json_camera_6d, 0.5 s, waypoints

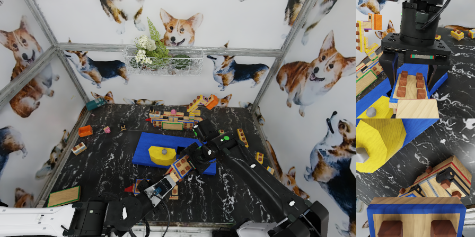R 30 185 642, -53 48 70, 56 82 -14, 63. L -26 201 514, 67 -32 66, 62 74 -27, 31. Camera 803, 2 -65 -76
{"right": {"position": [0.030, 0.185, 0.642], "rotation": [0.641, -0.314, 0.700, 0.557, 0.819, -0.142], "gripper": 0.063}, "left": {"position": [-0.026, 0.201, 0.514], "rotation": [0.404, -0.592, -0.697, 0.619, 0.738, -0.268], "gripper": 0.031}}

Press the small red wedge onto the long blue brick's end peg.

{"right": {"position": [0.029, 0.183, 0.641], "rotation": [0.645, -0.314, 0.696, 0.549, 0.824, -0.137], "gripper": 0.022}, "left": {"position": [-0.057, 0.230, 0.550], "rotation": [0.608, -0.564, -0.558, 0.587, 0.793, -0.163], "gripper": 0.000}}
